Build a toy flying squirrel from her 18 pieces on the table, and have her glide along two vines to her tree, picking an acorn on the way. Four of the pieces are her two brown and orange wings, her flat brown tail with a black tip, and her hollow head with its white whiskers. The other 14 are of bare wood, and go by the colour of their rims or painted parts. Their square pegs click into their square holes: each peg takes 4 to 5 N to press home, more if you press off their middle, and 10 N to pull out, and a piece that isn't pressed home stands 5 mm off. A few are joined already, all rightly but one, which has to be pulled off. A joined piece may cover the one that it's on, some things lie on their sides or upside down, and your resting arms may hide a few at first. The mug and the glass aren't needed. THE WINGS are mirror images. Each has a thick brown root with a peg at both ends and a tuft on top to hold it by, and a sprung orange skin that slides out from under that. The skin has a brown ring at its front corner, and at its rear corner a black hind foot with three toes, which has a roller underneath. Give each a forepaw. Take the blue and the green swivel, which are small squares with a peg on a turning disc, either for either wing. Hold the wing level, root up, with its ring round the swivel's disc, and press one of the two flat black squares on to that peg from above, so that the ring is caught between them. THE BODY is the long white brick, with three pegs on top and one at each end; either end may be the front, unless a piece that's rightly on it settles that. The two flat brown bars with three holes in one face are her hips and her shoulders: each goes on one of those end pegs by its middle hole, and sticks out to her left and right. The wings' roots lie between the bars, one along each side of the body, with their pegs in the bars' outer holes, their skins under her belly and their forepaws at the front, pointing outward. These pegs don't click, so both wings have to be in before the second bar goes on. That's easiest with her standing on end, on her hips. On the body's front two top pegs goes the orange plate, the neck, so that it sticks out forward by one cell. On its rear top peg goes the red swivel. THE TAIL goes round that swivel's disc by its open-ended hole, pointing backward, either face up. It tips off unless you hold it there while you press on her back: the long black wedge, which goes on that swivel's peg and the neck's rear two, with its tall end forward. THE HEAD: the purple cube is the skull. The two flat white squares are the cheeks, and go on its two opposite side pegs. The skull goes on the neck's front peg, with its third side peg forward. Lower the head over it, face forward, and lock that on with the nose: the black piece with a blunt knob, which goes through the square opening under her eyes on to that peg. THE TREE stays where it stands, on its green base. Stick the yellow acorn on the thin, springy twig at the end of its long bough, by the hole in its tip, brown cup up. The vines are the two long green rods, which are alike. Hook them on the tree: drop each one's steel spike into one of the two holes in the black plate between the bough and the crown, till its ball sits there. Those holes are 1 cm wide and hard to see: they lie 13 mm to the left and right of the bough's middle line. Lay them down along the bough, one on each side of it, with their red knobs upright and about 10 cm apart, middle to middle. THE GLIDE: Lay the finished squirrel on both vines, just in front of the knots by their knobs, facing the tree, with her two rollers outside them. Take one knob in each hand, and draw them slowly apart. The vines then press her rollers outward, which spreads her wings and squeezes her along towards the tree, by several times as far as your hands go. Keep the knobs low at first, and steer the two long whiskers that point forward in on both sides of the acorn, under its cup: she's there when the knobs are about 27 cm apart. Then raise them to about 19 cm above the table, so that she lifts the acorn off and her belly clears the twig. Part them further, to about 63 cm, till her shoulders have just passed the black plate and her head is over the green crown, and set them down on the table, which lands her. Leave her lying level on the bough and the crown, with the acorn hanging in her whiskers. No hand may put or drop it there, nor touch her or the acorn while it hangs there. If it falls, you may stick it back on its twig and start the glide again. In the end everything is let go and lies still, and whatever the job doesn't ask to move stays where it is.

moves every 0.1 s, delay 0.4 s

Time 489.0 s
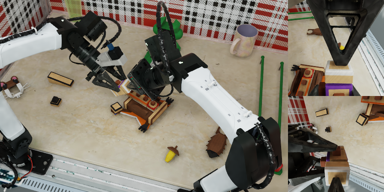C550 R490677410439570536561571465002 L485683414573556461454498411042

R506490497 L505488494499503494490
R505490497 L505488494499503494490
R504490496 L505488495499503494490
R503492497 L504489495499503494490
R502493498 L504489495499503495490
R502493498 L504489495499502495490
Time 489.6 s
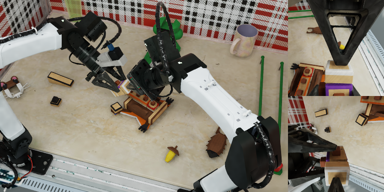C550 R490677410439570536561571465002 L485683414572557461454498411042

R502494498 L504489495499502495490
R502493498 L504490496499502495490
R502494498 L504490496499502495490
R502494498 L504490495499503495490
R502494498 L504490495499503495490
R502494498 L503490495499502495490
R502494498 L503490496499502495490
R502494498 L503490496499502495490
R501495499 L503491496500502496490
R501496499 L502492496500502496490
R501497500 L502492497500502497490
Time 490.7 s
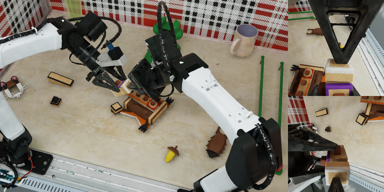C550 R490676410439570536561571465002 L485683414573556460453498412042

R501497500 L502492497500501497490
R501497500 L502492497500501497490
R501498500 L502492497500501497490
R501498500 L502492497500501497490
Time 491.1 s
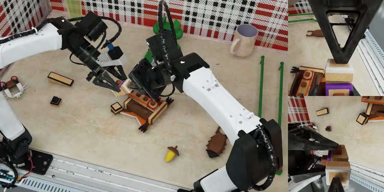C550 R490675409438570536561572466002 L486682414573555460452499412042

R500498500 L501493497500501497490
R500498500 L501493497500501497490
L501493497
L501493497
R500498500 L501493498
R503495499500500500540 L501493497
R506492497500500500540 L501493497
R514485493500500500540 L501494498
R520480488500500501540 L500494498
R522481485503499507540 L500492498498500496490
R521486484506497513526 L501491498497500494490
R516499486511495522510 L502486498494499487490
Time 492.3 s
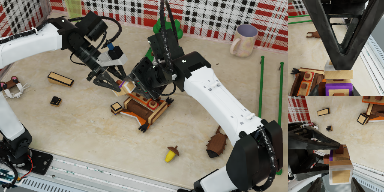C550 R491673409438569537561572466045 L486682413574554459452499412042

R509509491515493530500 L502481497491498482490
R502510497519492537500 L503475497489497476490
R498500501524491542500 L505469501489497472490
R496488503527490545500 L507465502489497470490
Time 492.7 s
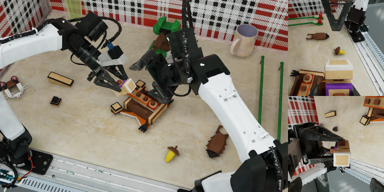C550 R500666406433561542553579470092 L487681413575551458451499413042

R498480501530490545500 L509461504489497469490
R493476502528491539500 L508458505491497470490
R490478501525493534500 L507456505492497470490
R488480498520494527500 L504459504495497474490
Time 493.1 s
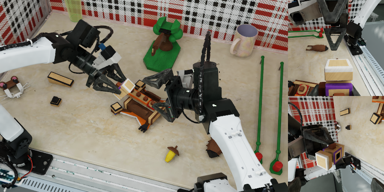C550 R504676403418532547526594480094 L487680410584531455454495411042

R487480496517496521500 L503465503496497477490
R490477493514497515500 L501471502497497482490
R495477493512499510500 L499473502500497486490
R501482496508502507500 L499476503502496490490
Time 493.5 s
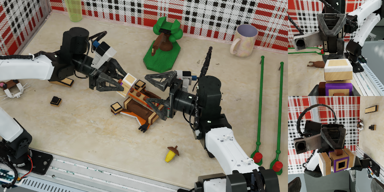C550 R502675407411503546501600494094 L489675411589509455456494411042

R502493499503502505500 L500482504502496493490
R501499500500502503500 L501489505501496495490
R501502501499502503500 L501491505501496496490
R501505501498502502500 L501493506501496497490
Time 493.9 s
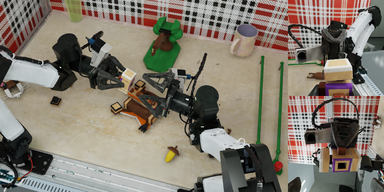C550 R499671406409487540488599505094 L489671411589496455455495411042

R501505501498502502500 L502495506500496498490
R501506502497502502500 L502495506500495498490
R501506502497502502500 L502495506500495498490
R501507502497502502500 L502495507500495498490
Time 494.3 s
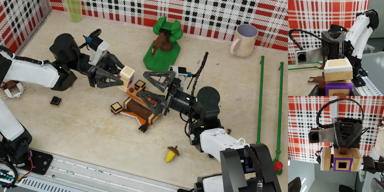C550 R499669405410484540486599509094 L489669410589494454454498411042

R501507502497502501500 L502495507500495498490
R501507502497502501500 L502495506500495498490
R501508502497502501500 L502495506500495498490
R501508502497502501500 L502495507500495498490
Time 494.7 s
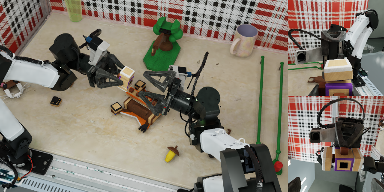C550 R499668405410483540486599509094 L489669410589494454454498411042

R501508502497502501500 L502495507500495498490
R501508502497502501500 L502495507500495498490
R501508502497502501500 L502495506500495498490
R500507502497502501500 L502495507500495498490
R500504502498502501500 L502495506500495498490
L502495506500495498490
L502495506500495498490
